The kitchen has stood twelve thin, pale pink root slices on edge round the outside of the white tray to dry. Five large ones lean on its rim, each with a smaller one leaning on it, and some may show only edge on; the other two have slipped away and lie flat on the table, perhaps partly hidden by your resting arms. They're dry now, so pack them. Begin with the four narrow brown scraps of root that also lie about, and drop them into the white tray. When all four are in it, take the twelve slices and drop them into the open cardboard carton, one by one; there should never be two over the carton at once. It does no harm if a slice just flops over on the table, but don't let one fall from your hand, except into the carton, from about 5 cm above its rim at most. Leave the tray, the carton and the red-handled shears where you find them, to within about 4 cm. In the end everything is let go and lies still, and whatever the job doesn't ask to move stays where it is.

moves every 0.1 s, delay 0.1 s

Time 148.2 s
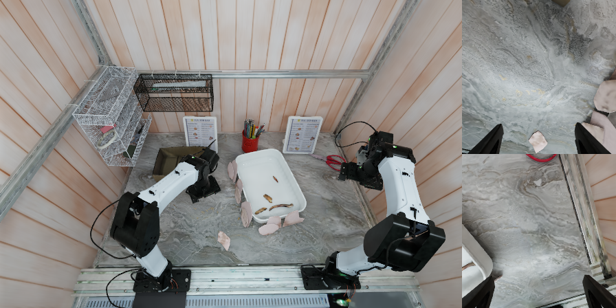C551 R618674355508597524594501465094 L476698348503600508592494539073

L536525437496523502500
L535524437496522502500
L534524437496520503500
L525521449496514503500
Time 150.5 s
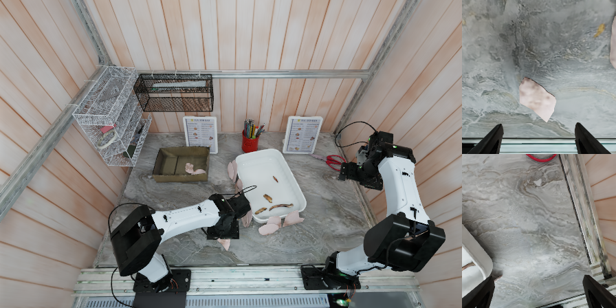C551 R618674355508597524594501465094 L493710314500600500600500500073

L502521502501503499500
L501520501
L502515502501503499500
L503513503
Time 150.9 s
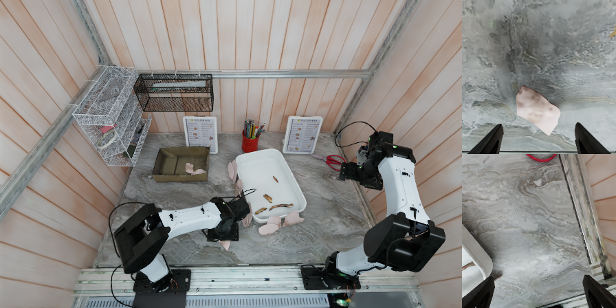C551 R618674355508597524594501465094 L493716314499600500600501500073

L501513502
L499514500500502500500
L499509500
L500505500
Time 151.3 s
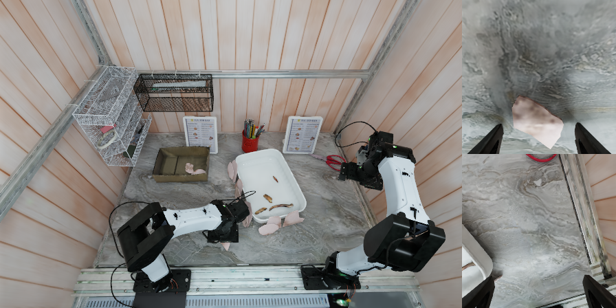C551 R618674355508597524594501465094 L493720314499600500600501499073

hold
hold
hold
hold
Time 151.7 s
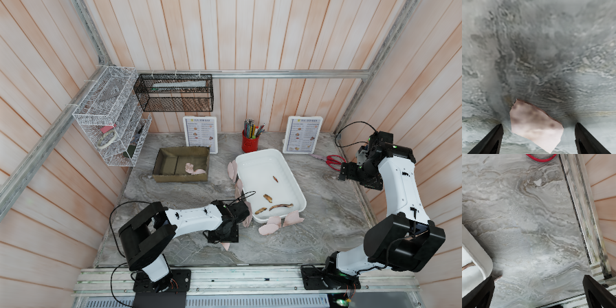C551 R618674355508597524594501465094 L493720314500600500600500499073

L500502500
L500503501
L500500500
hold
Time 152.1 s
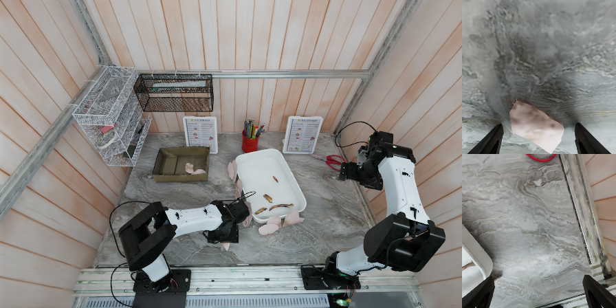C551 R618674355508597524594501465094 L493721314500600500600500498073

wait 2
L500500500500500500460
L499501500500500500460
L500501500500500500460
L501501500500500499460
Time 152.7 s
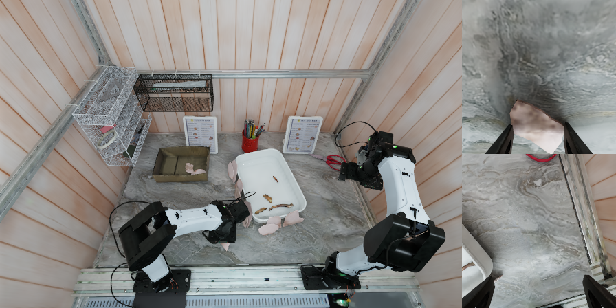C551 R618674355508597524594501465094 L492721314499600500600501498051

L502501500500500499460
L501501500500500499460
L496487500499499501490
L490474501498498503490
L484469519500494502490
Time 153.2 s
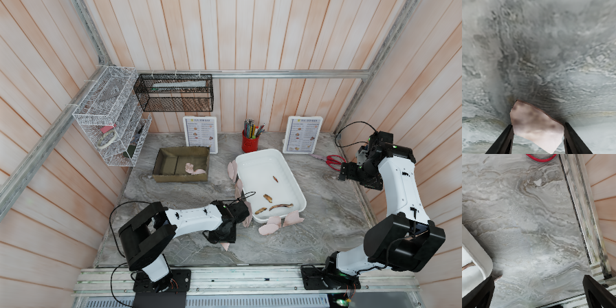C551 R618674355508597524594501465094 L492720313498600499600502498051

L479465538504489501490
L472467554505485500490
L466470559504483501490
L464471562504483502490
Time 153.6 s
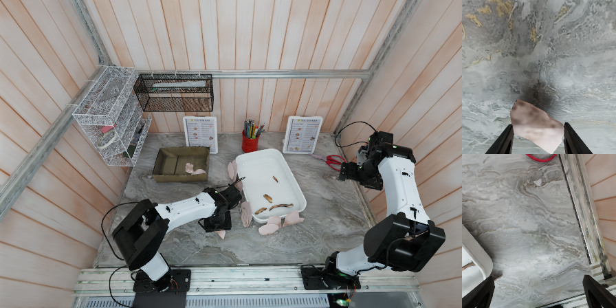C551 R618674355508597524594501465094 L486713325500600500599500512051

L464472563504483502490
L466475560502484501490
L467476558500483500490
L467475559500483500490
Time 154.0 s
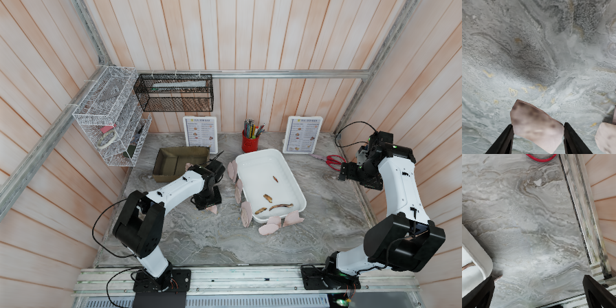C551 R618674355508597524594501465094 L477706347502600505594496533051

L468475558500482499490
L467475556500482499490
L467476555499481499490
L467476555499481500490
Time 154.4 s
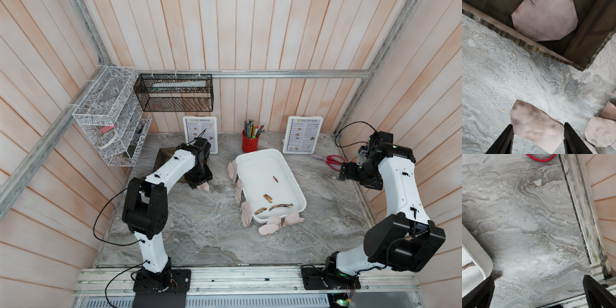C551 R618674355508597524594501465094 L466699369502600509586493550051

L467477556500481500490
L466486556501493502490
L464495557503504505490
L474511543504522508490
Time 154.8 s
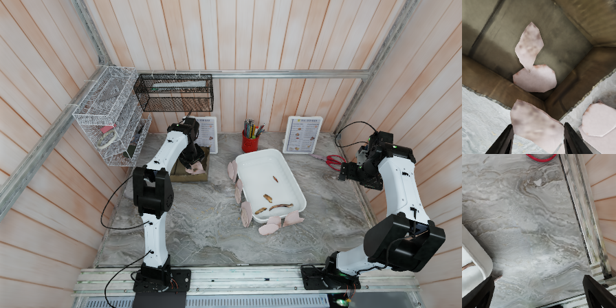C551 R618674355508597524594501465094 L457693392502599515578489562051

L484523529504536511490
L492525512502544513490
L495523509503548513490
L498523504501543511490
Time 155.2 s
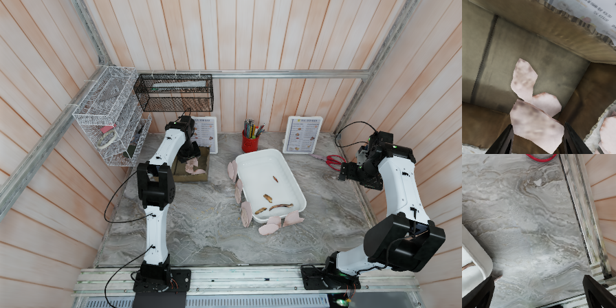C551 R618674355508597524594501465094 L452700400501599517593493535051

L501522500499536508490
L501512502500524505524
L499506504501514503524
L499503504501507502521
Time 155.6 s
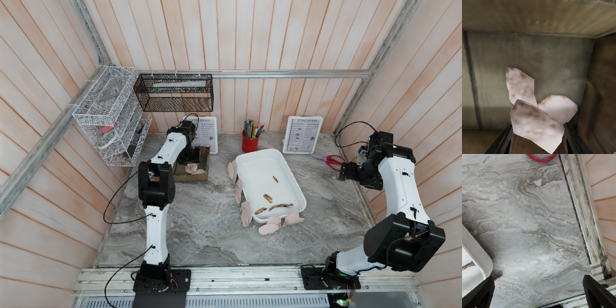C551 R618674355508597524594501465094 L452706399500599516600499503062

L499503502500503501500
L499502501
L499503501
L499502501
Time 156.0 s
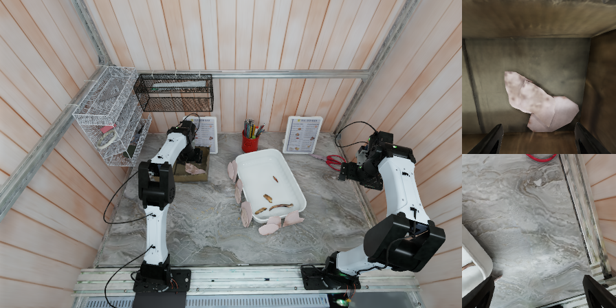C551 R618674355508597524594501465094 L452706400500599516600500499073

hold
hold
L500497501
L500497501
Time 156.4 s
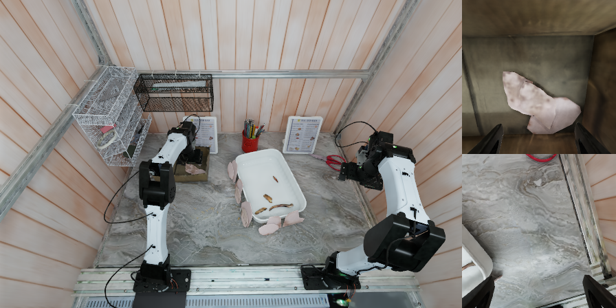C551 R618674355508597524594501465094 L452708400500599515600500498073

L500496501
L500496502
L500497501
hold
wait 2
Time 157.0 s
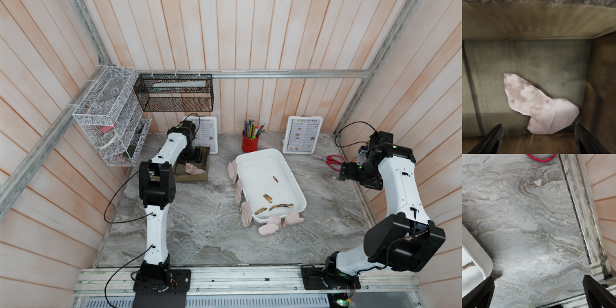C551 R618674355508597524594501465094 L452707400500599516600500498073

L503487489496503502500
L507473479493505502500
L517454473495516505500
L526443469497527506500
L538446462500539508500
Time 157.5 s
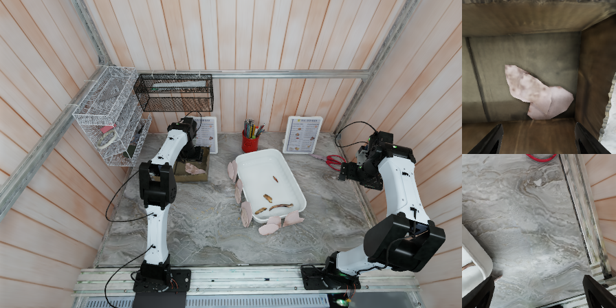C551 R618674355508597524594501465094 L455700397499599513600502492073

L544446458504546508500
L549456456508549508506
L552469457509551508506
L553484456508551508506
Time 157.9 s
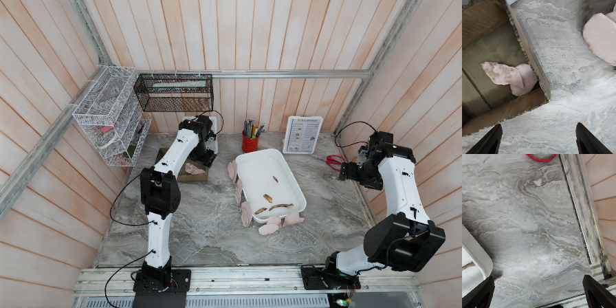C551 R618674355508597524594501465094 L470687384498599515586509450076

L553491458508551508500
L552493456507550508500
L552491455508550507500
L552489455508550507500
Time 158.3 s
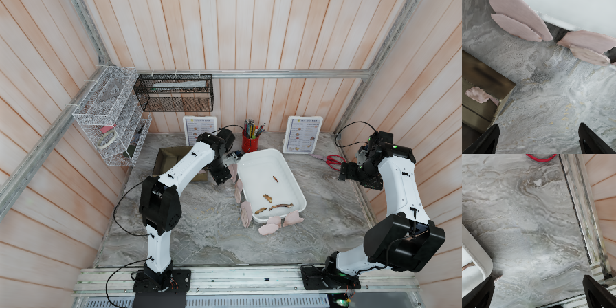C551 R618674355508597524594501465094 L488687368499598518548516414080

L552489453507550507500
L550491452505550508506
L547493449503550509506
L545494448503550509505
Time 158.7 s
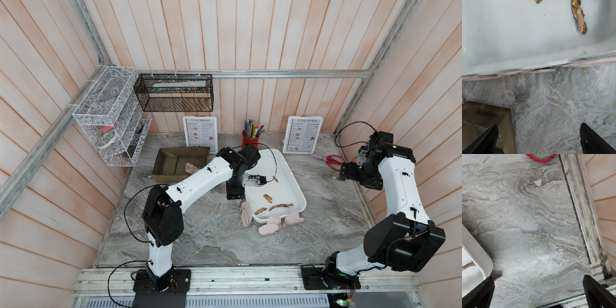C551 R618674355508597524594501465094 L507686352502598521497522402084

L545494448503550509500
L547495450503550509500
L549496451503549509500
L547504454501549511505
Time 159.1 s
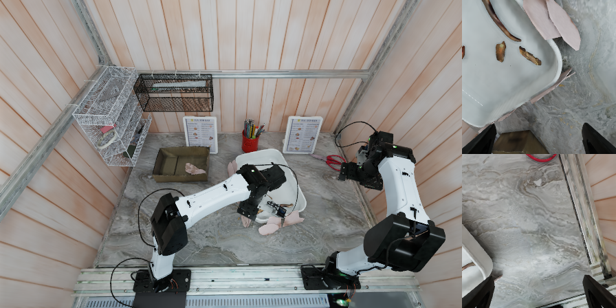C551 R618674355508597524594501465094 L523684335506597523448523418087

L544512455500549514505
L532529464496547517500
L523543471492544519500
L509547489494533519500
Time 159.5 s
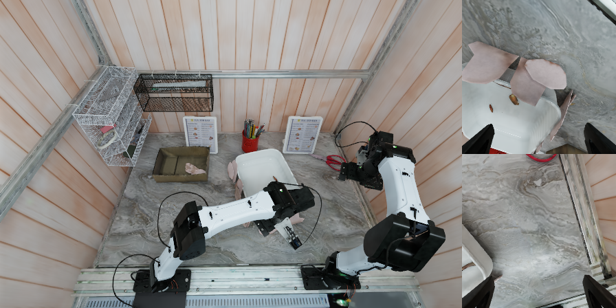C551 R618674355508597524594501465094 L539689321505598520413514452091

L503542502496525515500
L499523504497515509500
L499507504498509503500
L500499504499505500500
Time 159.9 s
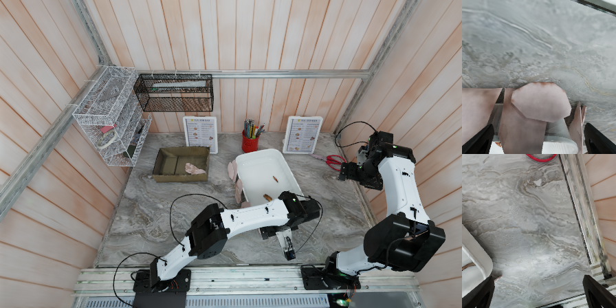C551 R618674355508597524594501465094 L541702320494598517403498475091

L498498503
L499498502
L499498502
L499498501
